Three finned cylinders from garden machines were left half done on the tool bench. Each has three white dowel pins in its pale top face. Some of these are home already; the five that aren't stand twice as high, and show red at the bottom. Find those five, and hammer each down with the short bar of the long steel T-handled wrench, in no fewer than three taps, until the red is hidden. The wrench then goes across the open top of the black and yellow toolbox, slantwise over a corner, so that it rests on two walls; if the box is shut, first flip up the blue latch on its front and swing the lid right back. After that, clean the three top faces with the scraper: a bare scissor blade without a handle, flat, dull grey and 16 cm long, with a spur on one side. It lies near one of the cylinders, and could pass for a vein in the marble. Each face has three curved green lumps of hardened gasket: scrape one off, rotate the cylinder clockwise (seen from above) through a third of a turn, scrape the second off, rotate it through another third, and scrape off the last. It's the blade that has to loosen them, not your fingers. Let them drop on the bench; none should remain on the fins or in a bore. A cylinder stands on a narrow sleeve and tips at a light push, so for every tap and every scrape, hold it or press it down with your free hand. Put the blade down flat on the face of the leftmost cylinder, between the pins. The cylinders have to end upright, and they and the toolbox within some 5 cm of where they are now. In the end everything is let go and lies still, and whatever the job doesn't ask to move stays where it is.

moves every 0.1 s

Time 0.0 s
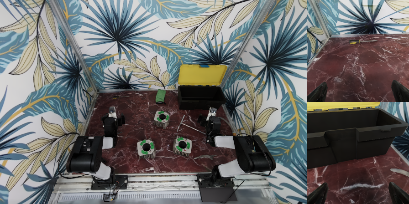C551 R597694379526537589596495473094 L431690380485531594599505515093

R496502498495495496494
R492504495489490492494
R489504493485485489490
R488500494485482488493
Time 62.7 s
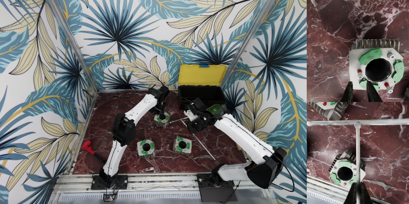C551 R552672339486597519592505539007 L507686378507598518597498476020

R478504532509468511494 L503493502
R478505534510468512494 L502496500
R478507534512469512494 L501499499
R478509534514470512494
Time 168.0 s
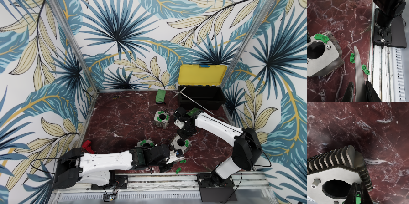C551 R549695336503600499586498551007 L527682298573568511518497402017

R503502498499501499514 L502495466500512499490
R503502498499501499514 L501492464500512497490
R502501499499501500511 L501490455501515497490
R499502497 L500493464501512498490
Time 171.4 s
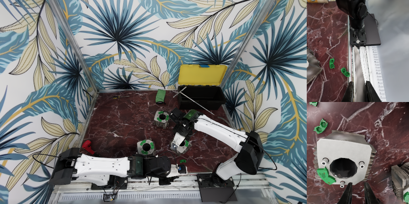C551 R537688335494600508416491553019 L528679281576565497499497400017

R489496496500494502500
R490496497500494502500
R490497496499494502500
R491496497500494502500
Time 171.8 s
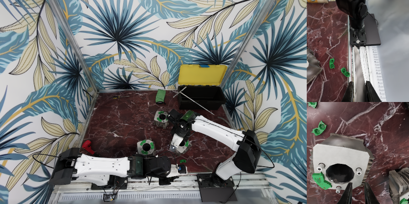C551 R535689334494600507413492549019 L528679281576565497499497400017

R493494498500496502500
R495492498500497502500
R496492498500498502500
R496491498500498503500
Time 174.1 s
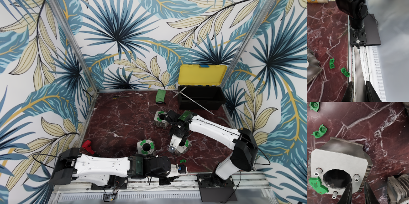C551 R533691333495600503411495546019 L528679281576565497499497400017

R501513499497500496500
R501511500498500496500
R501510500498500497500
R501509500498500497500
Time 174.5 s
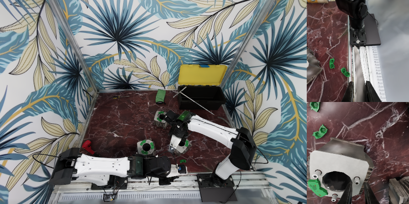C551 R533692333496600502411496546019 L528679281576565497499497400017

R501508500498500497500
R501508500498500497500
R501508500498500497500
R501507500
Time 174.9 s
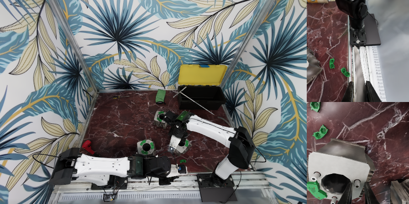C551 R533694333498600500411498546019 L528679281576565497499497400017

R501503500
hold
hold
hold
R501500500500500500481
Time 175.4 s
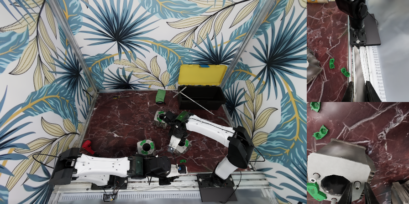C551 R533694333499600500411499546013 L528679281576565497499497400017

R501500500500500500481
R500500501501500500493
R500500501501500500493
R500500501501500500493
R500500503501507500493
R501499505501514500493
R501499507501521500493
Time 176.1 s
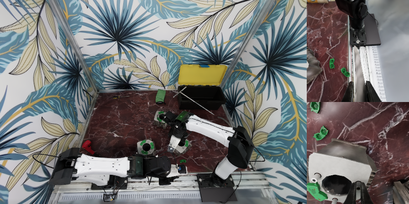C551 R534694333499600500413499550007 L528679281576565497499497400017

R502499508501525500493
R502499509501528500493
R503499510501530500493
R504499511501531501493
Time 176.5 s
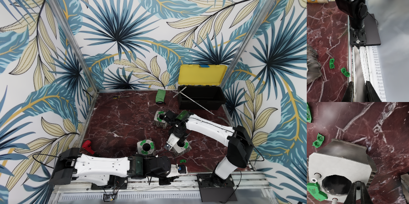C551 R534694333499600500427500568007 L528679281576565497499497400017

R505500511501532501493
R506500511501532500493
R508500511501532499493
R510500510501532499493
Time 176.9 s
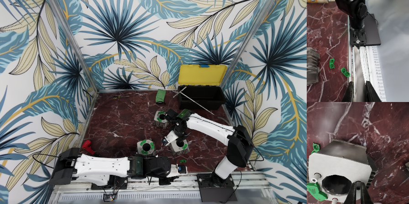C551 R535694335498600500448499585007 L528679281576565497499497400017

R511501509501532499493
R512501507500531498493
R513501505500531498493
R513501503499531498493
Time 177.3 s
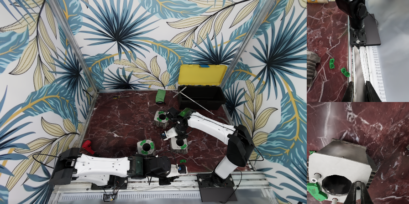C551 R538694338499600502473498596007 L528679281576565497499497400017

R513501502499531498493
R513501501500531499493
R513501501500532499493
R514501500500533499493
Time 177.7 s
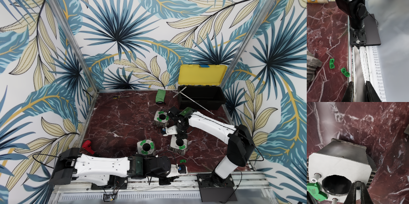C551 R539694338499600501499499600007 L528679281576565497499497400017

R515501500500533499493
R517501499500532499493
R518501497499532499493
R517501495499532499493
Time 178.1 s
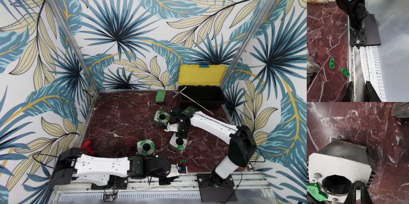C551 R542694339499600503528498596007 L528679281576565497499497400017

R516501494499532499493
R516501492498531498493
R515501491498531499493
R514501491499531499493
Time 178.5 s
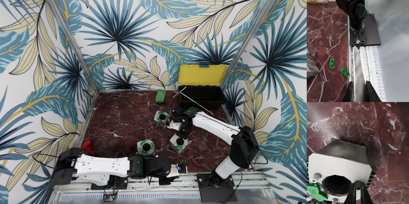C551 R545694339501600502552498586007 L528679281576565497499497400017

R514501491499532499493
R514501491499533499493
R513501491499533499493
R513501491499532499493
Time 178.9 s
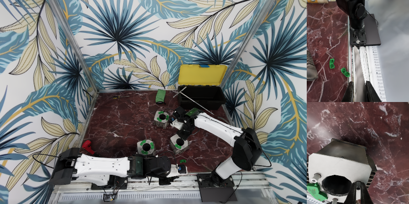C551 R547694337501600502572498569007 L528679281576565497499497400017

R513501490499531499493
R512501491499526499493 L499500514500496501490
R510500491499522499493 L499500528500491502490
R508500493499513499493 L497501541500488502490
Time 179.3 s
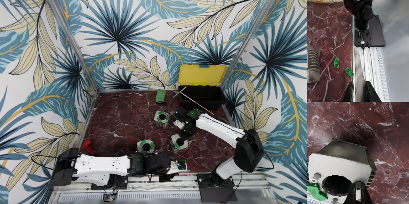C551 R548694335501600501585498553007 L528677287576564501504497400017

R506500495499507500493 L495505544500487504490
R506500496499504500493 L494510532499490505490
R506500496499503500514 L492513531499491506490
R506500496499503499513 L490516533498490507490
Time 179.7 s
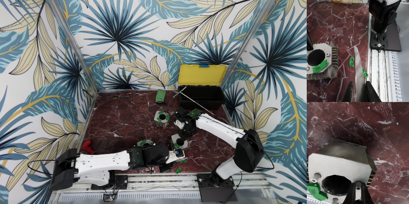C551 R548694335502600501586498551014 L527677299576564512518497402017

R506500497499503499511 L490516530498491507490
R504500497 L489517529498491507490
R503500498 L489517526498492507490
R502499499 L488517526498492507490
